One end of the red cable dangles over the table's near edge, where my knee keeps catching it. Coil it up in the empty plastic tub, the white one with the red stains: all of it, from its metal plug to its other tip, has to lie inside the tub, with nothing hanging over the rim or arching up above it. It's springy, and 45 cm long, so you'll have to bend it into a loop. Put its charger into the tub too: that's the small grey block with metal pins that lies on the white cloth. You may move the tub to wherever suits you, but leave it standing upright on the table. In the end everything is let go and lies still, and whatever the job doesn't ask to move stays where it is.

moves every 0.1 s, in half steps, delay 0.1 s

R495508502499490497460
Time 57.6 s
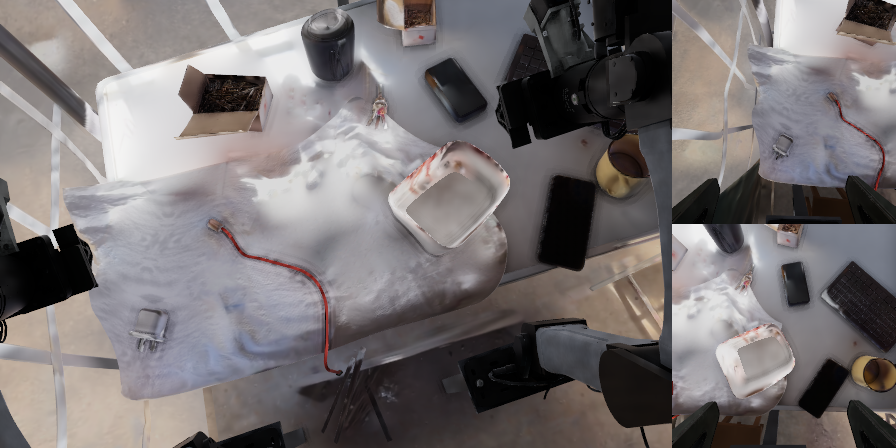C570 R553633331479589541596510527092 L411635282480585549595504532092

R490516503498482495460
R481528506496468492468
R473536510495458490486
R466538511496448488493
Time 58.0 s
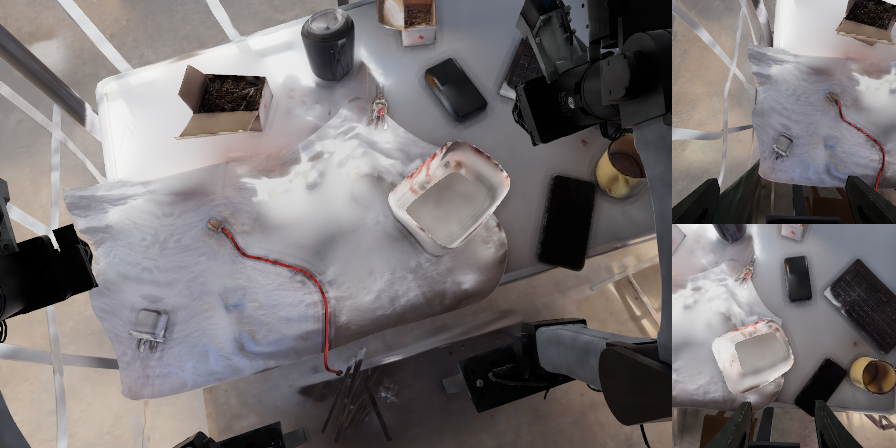C570 R553636332479591537594508534043 L411635282480585549595504532092

R462538512496444488500
R460536511497442490500
R460536511497442490500
R459538509497442490500
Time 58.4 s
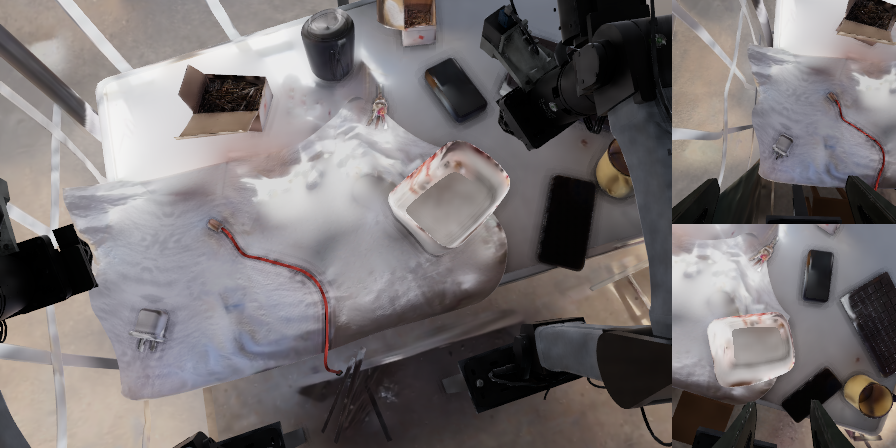C570 R549643334478594527583503556039 L411635282480585549595504532092

R459538509497442490500
R461538509497442490500
R460538511497442490500
R461538509494442492500
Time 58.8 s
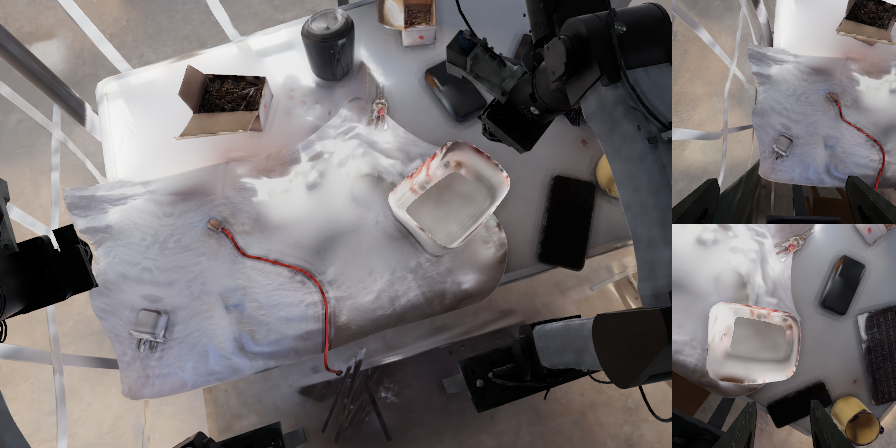C570 R544650336479596517565501576039 L411635282480585549595504532092

R461538509494442492500
R461538509496442492500
R461536509496442492500
R462536510497442490500
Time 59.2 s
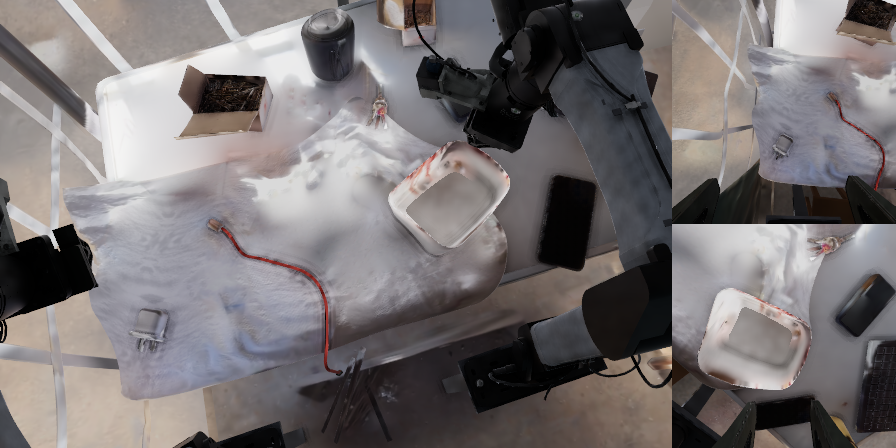C570 R540656338482598507542502591039 L411635282480585549595504532092

R462538512497444490500
R464536512497444490500
R467532516500444489500
R468530518500444489500
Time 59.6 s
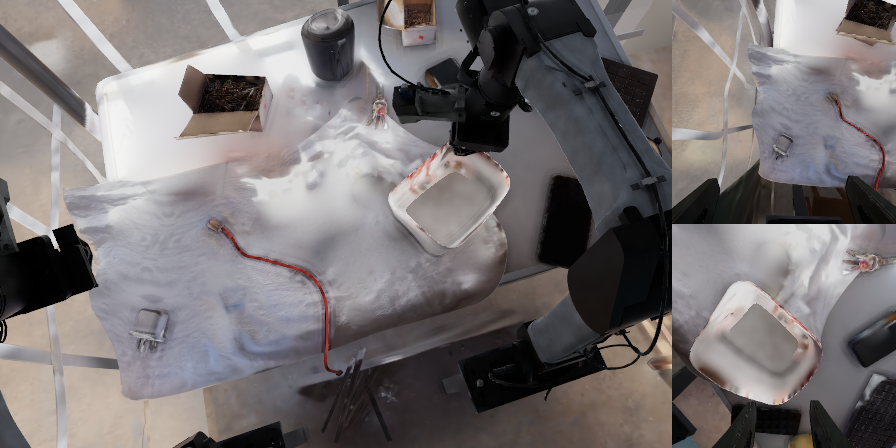C570 R535664339487599496516506598039 L411635282480585549595504532092

R467528520501444490500
R466524524503444491500
R466524524503444491500
R465524526503444491500
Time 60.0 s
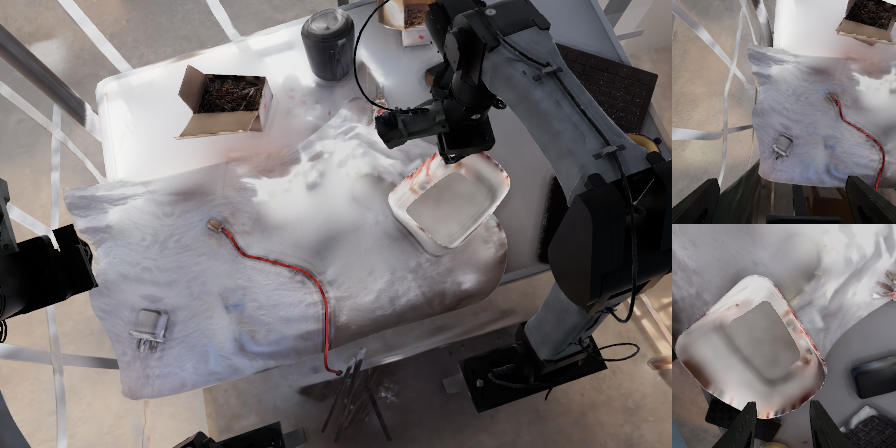C570 R530672340495599489490511599039 L411635282480585549595504532092

R465524526503444491500
R465522526503446492500
R470518525502452494500
R472514524504460495500
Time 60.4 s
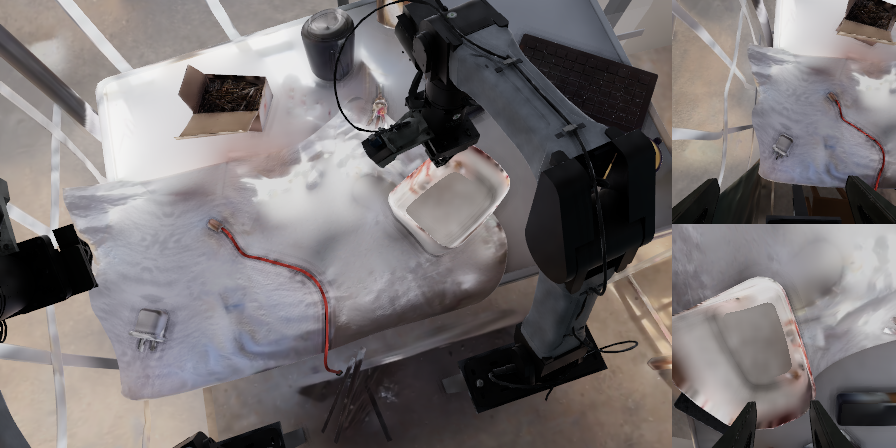C570 R526678341504599485465515593039 L411635282480585549595504532092

R480504520505472498500
R481500519505476498500
R480500520504478499500
R477504517504476499500
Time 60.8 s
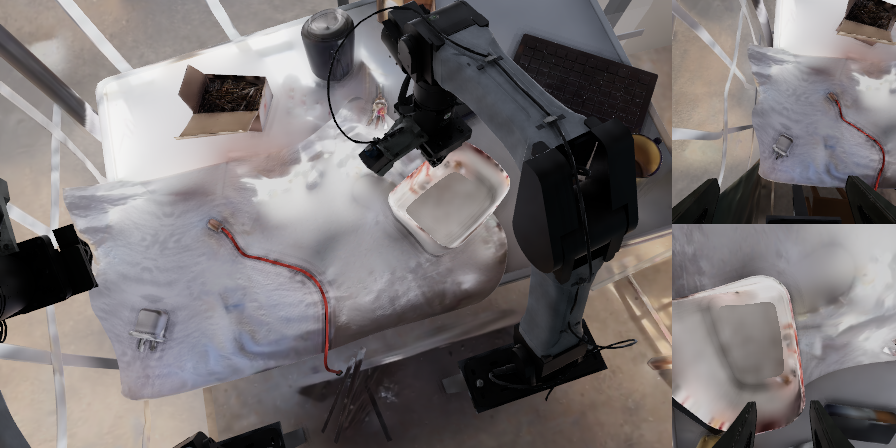C570 R524680343509598485453518587039 L411635282480585549595504532092

R478506515503476499500
R478506515503476497500
R479504518504480499500
R483498517504486499500
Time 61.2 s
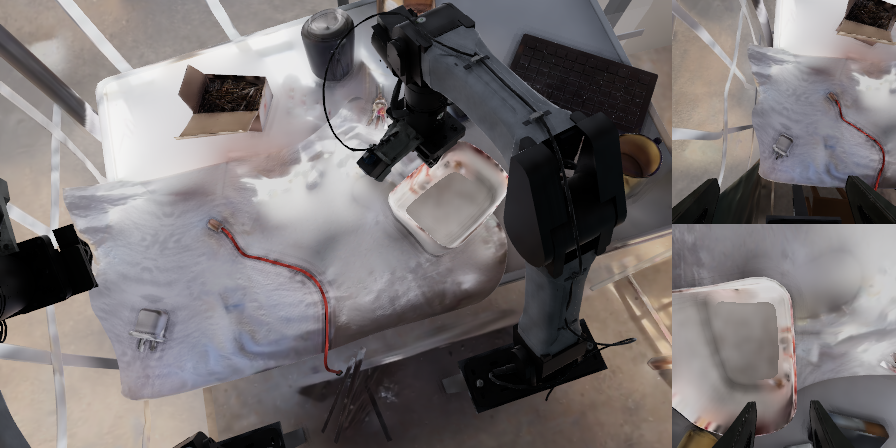C570 R522683343513598485445520581039 L411635282480585549595504532092

R486494516506492502500
R486492516506494502500
R485492514506496502500
R485492514506496502500
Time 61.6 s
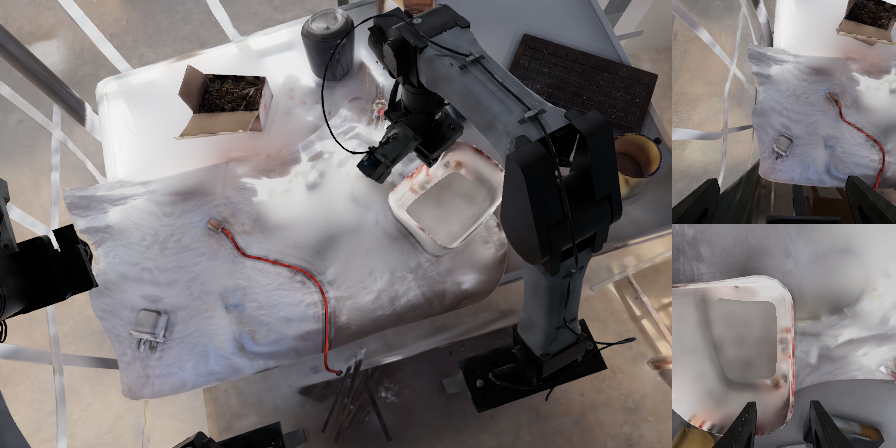C570 R522683343514598485443520580039 L411635282480585549595504532092

R488494510
R494498506
R497500503
hold
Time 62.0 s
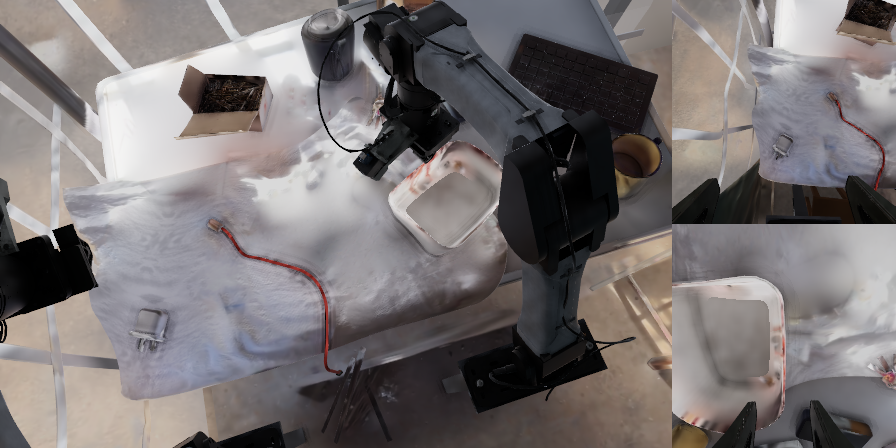C570 R520682345514598487442518579039 L411635282480585549595504532092

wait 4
R501512498
R501526498
R505548491
R512566479492502497500
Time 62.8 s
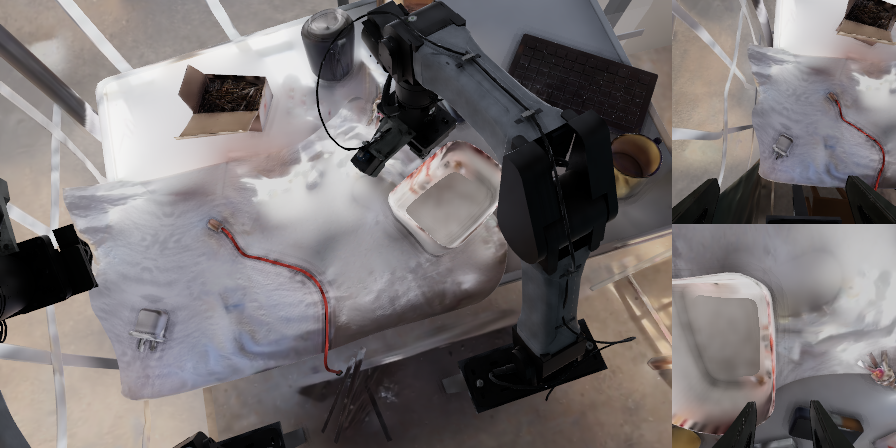C570 R519684347511599491441514580039 L411635282480585549595504532092

R516552474491502497500
R515550476491502497500
R512548479492502497500
R513552477492502497500
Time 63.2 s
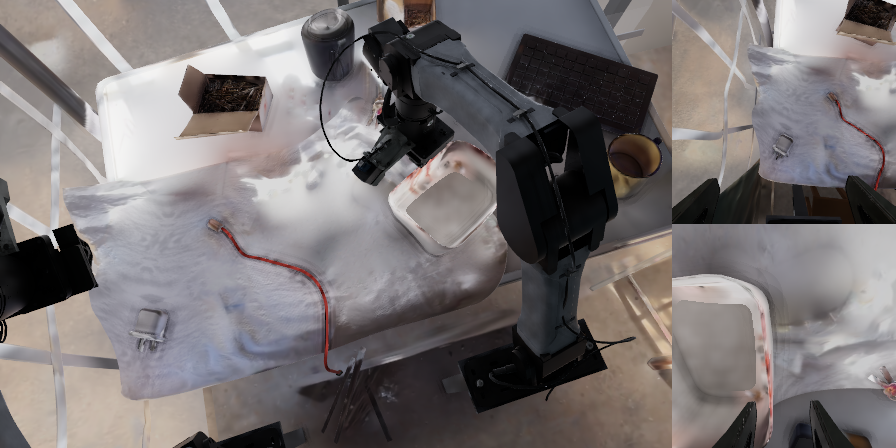C570 R519690346512599491441514580039 L411635282480585549595504532092

R515540476491502497500
R515536476491502497500
R512534479492502497500
R512536479492502497500
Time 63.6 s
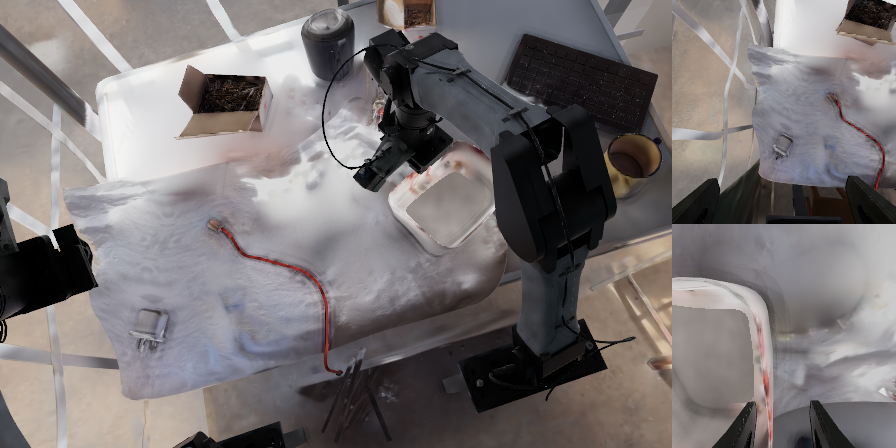C570 R519695346512599491441514580039 L411635282480585549595504532092

R514536479492502497500
R514534478491502497500
R514534478491502497500
R514532478492502497500
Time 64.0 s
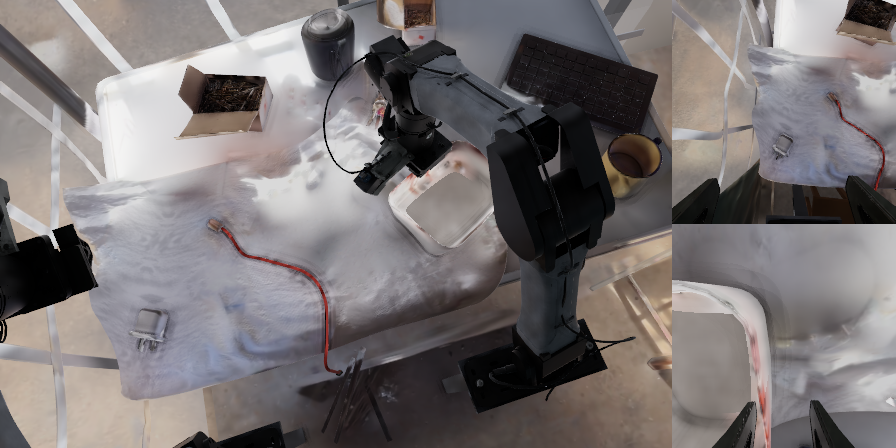C570 R519698346512599491441514580039 L411635282480585549595504532092

R514526479492502497500
R514520479492502497500
R511516481492502497500
R513516481492502497500
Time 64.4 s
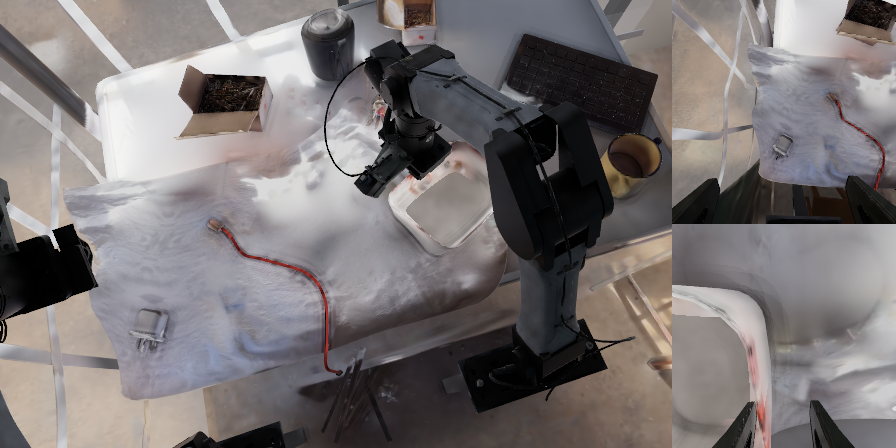C570 R520700345512599491441514580039 L411635282480585549595504532092

R513516481492502497500
R513516481492502497500
R510512484494502498500
R508508490
R504504495
